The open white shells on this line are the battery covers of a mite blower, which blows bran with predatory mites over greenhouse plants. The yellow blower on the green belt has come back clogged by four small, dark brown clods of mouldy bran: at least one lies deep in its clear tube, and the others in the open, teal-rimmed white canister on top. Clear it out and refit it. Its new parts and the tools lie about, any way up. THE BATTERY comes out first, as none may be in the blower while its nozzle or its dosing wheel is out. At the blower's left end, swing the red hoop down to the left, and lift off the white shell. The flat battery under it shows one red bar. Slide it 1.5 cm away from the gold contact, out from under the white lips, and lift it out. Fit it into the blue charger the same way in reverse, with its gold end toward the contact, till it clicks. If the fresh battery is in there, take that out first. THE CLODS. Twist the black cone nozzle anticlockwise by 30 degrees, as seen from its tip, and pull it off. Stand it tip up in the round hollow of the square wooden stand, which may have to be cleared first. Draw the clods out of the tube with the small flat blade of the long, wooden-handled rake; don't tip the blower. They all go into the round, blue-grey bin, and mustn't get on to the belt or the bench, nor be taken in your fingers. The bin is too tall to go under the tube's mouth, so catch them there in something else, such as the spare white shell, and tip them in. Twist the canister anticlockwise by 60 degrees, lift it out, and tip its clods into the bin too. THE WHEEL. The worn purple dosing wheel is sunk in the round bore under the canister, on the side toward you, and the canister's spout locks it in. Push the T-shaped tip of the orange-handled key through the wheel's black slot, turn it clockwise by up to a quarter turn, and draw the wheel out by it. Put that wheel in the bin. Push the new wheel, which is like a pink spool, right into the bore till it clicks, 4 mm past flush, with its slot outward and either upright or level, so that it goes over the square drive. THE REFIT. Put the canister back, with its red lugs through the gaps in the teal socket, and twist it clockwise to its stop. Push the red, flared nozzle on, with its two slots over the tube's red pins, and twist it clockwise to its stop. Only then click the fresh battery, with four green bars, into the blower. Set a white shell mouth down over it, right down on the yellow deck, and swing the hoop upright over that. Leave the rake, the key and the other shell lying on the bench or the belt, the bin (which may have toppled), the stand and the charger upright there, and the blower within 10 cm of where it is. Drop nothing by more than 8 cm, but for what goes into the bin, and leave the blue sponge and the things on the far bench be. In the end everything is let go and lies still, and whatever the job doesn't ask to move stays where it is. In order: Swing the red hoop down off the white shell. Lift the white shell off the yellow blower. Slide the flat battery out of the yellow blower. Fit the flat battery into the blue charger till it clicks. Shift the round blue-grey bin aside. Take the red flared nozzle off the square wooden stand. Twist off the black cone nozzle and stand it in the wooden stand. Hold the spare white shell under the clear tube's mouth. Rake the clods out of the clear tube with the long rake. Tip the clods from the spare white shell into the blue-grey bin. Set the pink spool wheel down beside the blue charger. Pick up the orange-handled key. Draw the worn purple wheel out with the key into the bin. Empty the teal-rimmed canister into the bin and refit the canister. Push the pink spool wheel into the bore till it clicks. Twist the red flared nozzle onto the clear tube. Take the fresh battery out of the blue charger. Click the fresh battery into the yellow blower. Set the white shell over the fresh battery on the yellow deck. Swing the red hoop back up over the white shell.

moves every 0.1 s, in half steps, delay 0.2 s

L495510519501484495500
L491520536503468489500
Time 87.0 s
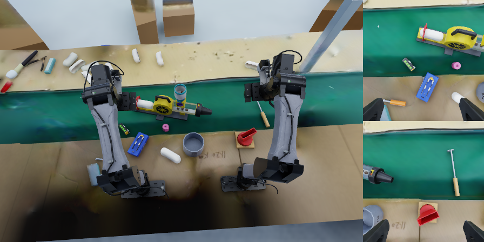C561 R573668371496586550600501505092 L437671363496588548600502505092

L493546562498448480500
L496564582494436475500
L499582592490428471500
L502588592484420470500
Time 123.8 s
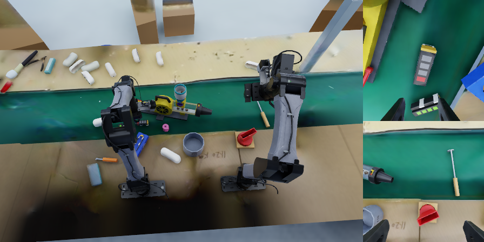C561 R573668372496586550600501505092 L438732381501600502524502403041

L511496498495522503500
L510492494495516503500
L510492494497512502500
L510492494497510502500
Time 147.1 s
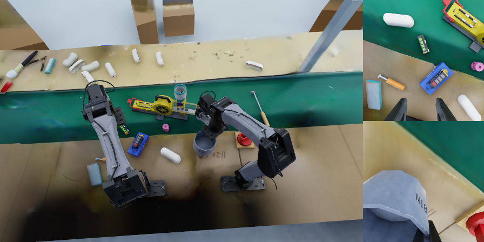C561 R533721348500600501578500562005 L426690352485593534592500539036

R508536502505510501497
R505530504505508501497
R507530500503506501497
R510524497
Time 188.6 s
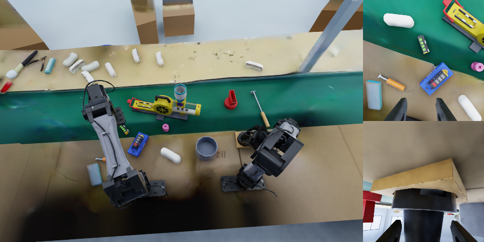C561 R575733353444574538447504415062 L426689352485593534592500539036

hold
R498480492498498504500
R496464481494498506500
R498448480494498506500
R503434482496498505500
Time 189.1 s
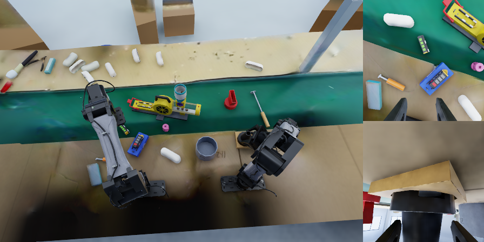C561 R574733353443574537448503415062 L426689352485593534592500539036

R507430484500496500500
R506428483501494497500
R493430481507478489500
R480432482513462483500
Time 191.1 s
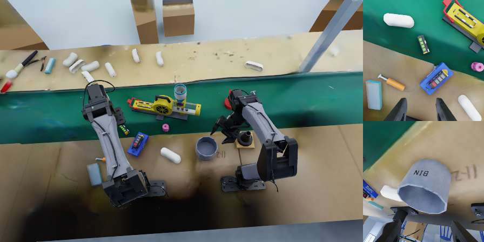C561 R535715343457588482582530451062 L426689352485593534592500539036

R428496501536426490500
R428496504536424490500
R423496504537424492500
R420498506538424493500
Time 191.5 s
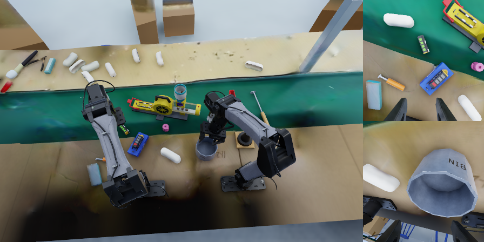C561 R523716339472593476596527493062 L426689352485593534592500539036

R416502508539424495500
R415504509539424495500
R410512510540424497500
R406520510540424497500
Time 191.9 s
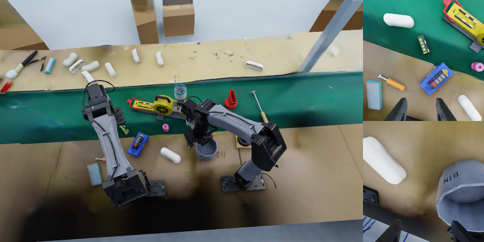C561 R510718335486597480590521537062 L426689352485593534592500539036

R408530506537426496496
R409538504535430495500
R427532502526446496500
R442524500518462499500
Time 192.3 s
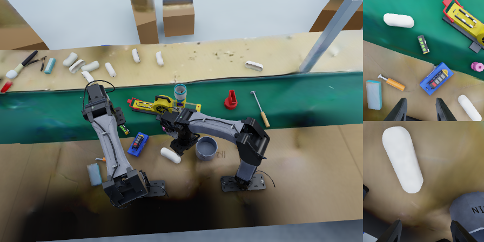C561 R497724331497599490568510573060 L426689352485593534592500539036

R461506509514480503500
R472494515511490507500
R477488516510496508500
R479488515509498507500
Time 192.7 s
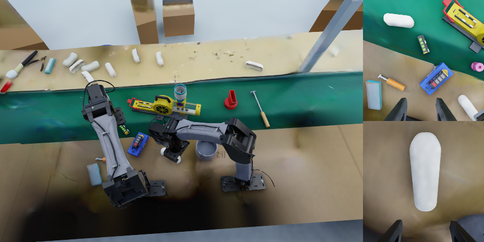C561 R491730329503600495553503585059 L426689352485593534592500539036

R480488514509498507500
R480488514509498507500
R483490510506498506500
R488494507
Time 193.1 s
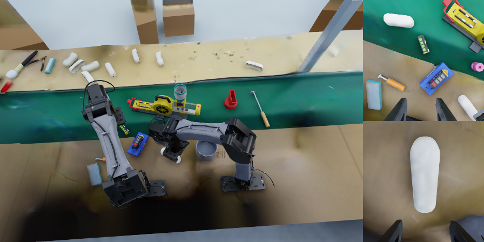C561 R490729329502600496552502586059 L426689352485593534592500539036

R495498503
hold
hold
hold
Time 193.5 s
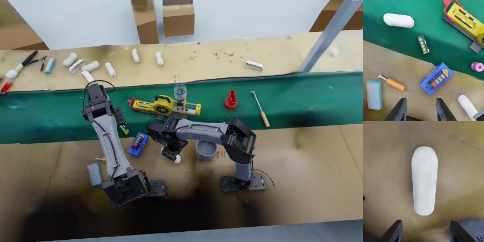C561 R488728331500600499551501586059 L426689352485593534592500539036

R491518501502500503500
R481534504502502508500
R485558502
R496576498
R514580492496502493500
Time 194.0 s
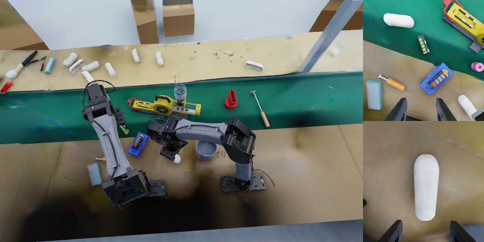C561 R485729331496600500551502586059 L426689352485593534592500539036

R521572488495502491500
R519546489496502493500
R515528491497502495500
R510516494
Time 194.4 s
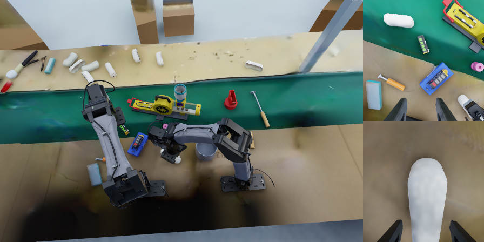C561 R486739331498600500551502586059 L426689352485593534592500539036

R513514494
R515514493
R516514492497502495500
R515512493497502495500
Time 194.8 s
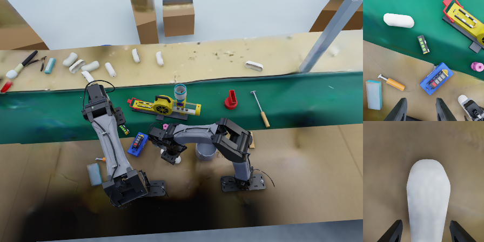C561 R486741331498600500551502586059 L426689352485593534592500539036

R510510494
R505504497
R503502498
hold
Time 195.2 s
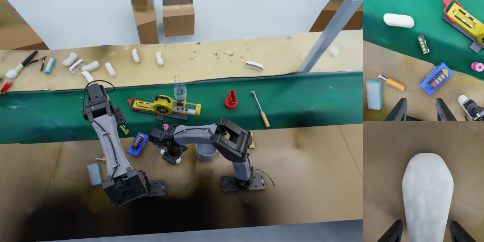C561 R487742330500600499551501586059 L426689352485593534592500539036

hold
hold
R502500499498500501460
R502500499498500501460
R500500500498500501462
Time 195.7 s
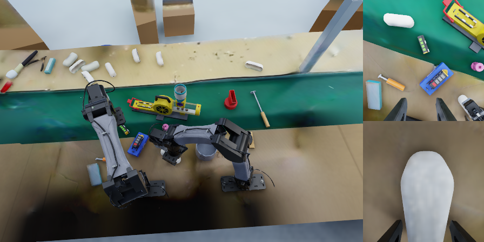C561 R488742330500600499551501586049 L426689352485593534592500539036

R500498500500500500466
R500498500500500500466
R500498500500500500466
hold
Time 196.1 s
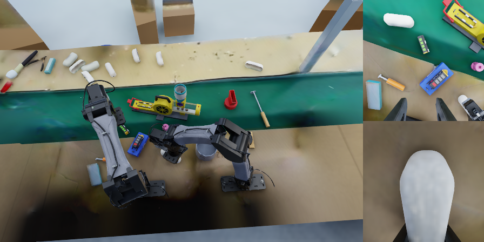C561 R488742330500600499551501586035 L426689352485593534592500539036

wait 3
R507484496498500497490
R515468493497500495490
R506452499501498497490
R498436504504496502490
R475422524516486523490
R459412541527476542490
R455400557541466560490
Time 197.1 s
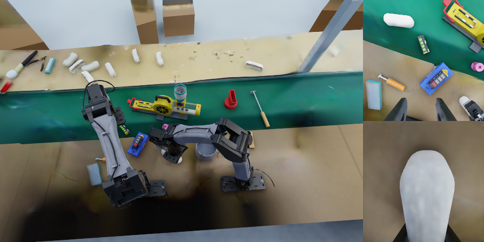C561 R489740330502600498551501586035 L426689352485593534592500539036

R455400573551460570490
R462404593558460573490
R455402604564460576490
R456396608568460578490
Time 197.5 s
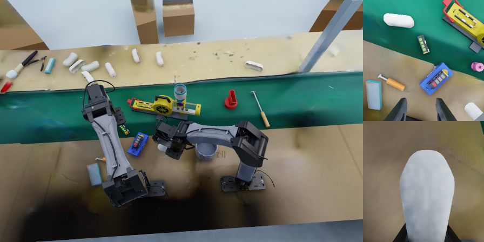C561 R487730335478597509538500593035 L426689352485593534592500539036

R455388607572460581490
R459378599576458580490 L529504506500490481500
R462368593581458580490 L558506512502482461500
R468356582583458581490 L598506520501474436505
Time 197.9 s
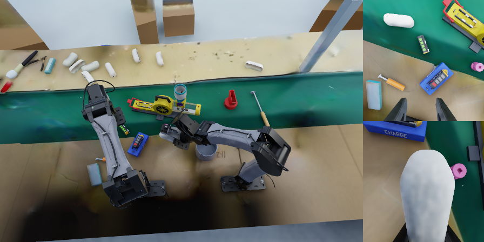C561 R488724347453584525528487595035 L426689352485593534592500539036

R473346572587458578490 L634504529500472418505
R484340559590458576490 L654492531494470408507
R492334549594458574490 L660482530491470403505
R504346542590460567490 L658468526485470402506
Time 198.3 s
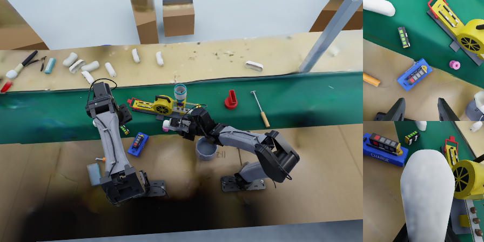C561 R490717361425555537521467592035 L438691356505594535585478549041

R511364538584464559490 L655458526482472401500
R515414533561476540490 L650446524479476403506
R518448529542486526490 L647438523476478402505
R508454514532490518490 L638438524478484408506
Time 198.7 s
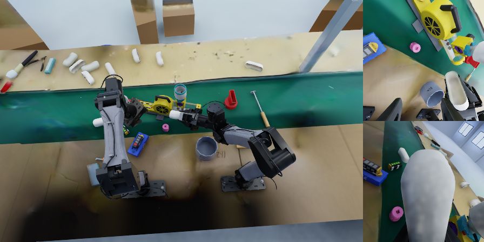C561 R493705370410522539523447582035 L459689360539586532561449561049

R500454504527492514490 L631440524479490415500
R496456498525492511490 L606464513480498435500
R496462498521494508490 L581488503481502453500
R499468498519496508490 L550494502486504469500
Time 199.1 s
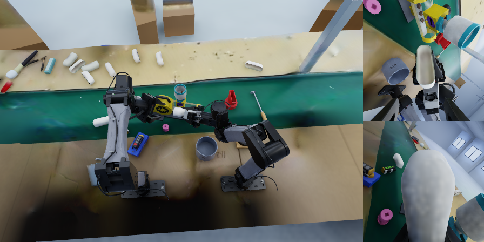C561 R495704373408513537524442578035 L478683363567568529534437570055

R500468500516498507490 L532494502492502479500
R501474502515498505490 L521492504496502486500
R501480502510500505490 L517494501497504488500
R501486502507500503490 L517496497498506489500
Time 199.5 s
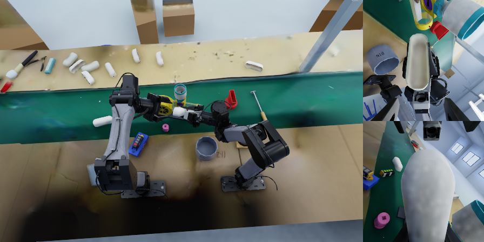C561 R495701373407509536523439576035 L484682363574562525526438574055

R500492500 L517496497498506489500
L513498499498504492500
L509500499499502494500
L504500500
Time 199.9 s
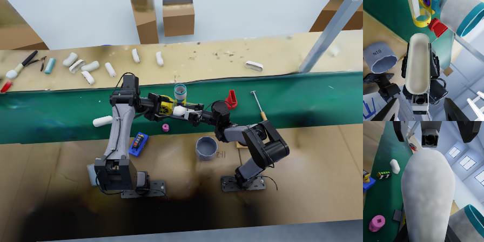C561 R495699373407506536524437574035 L486682363577559524525438574055

hold
hold
hold
L508506516507496503500
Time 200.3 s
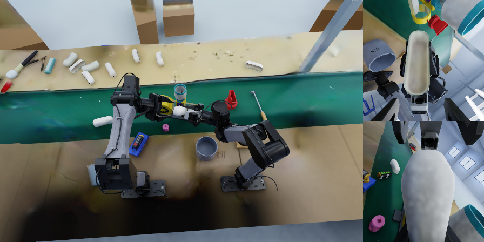C561 R495699373407506536524437574035 L487682363578558524523438575055

L517512532512492504500
L527526533512492504500
L530530531513490506500
L527532518510494505500
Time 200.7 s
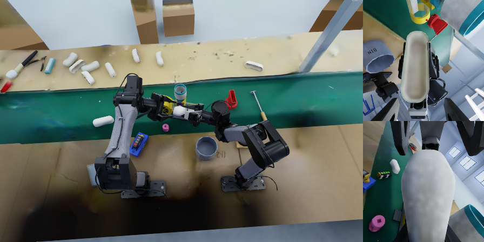C561 R495699373407506536524437574035 L490684364579557523523437574055

L524528509506496506500
L508512509509496507500
L497500511509494507500
L491494512510494505500
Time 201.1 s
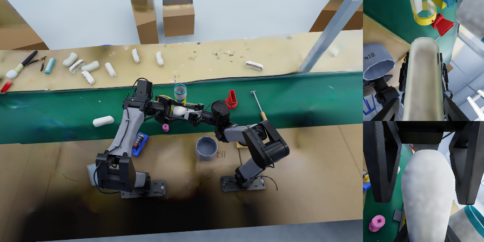C561 R495699373407506536524437574035 L496691365579558521524439575055

L490494511509494507500
L491496508509494507500
L490496506506494506500
L491496505506496506500
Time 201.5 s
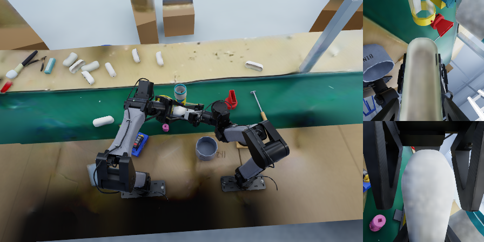C561 R495700373407507536524437574035 L496691365579557522524438574055

L495496503505496504500
L497498502
hold
hold
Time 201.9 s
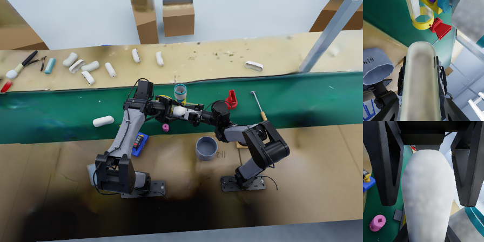C561 R495700373407507536524437574035 L495691366577559525524437574055

hold
hold
hold
L502500499499502498460
L502500499499502498460
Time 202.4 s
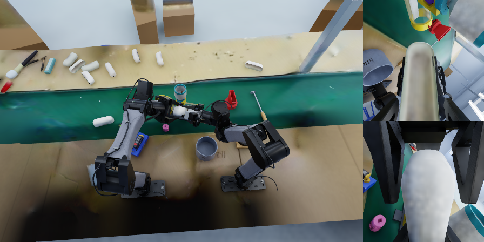C561 R495700373407507536524437574035 L495691366576559527524436573055

L502500499499502498464
L503498501499502498466
L503498501499502498466
L502498499499502498466
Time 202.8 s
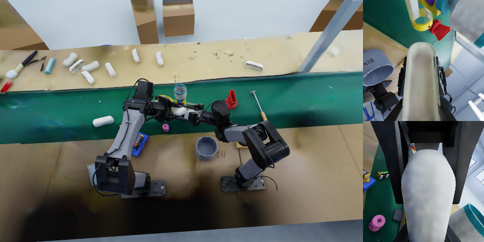C561 R495699373407507536524437574035 L495691366576559527524436573035

L500498500
L502500499
L502498499
L500498500
R500500500500500500522 L502498499
R500500500500500500522 L500498500
R500500500501500502519 L502498499
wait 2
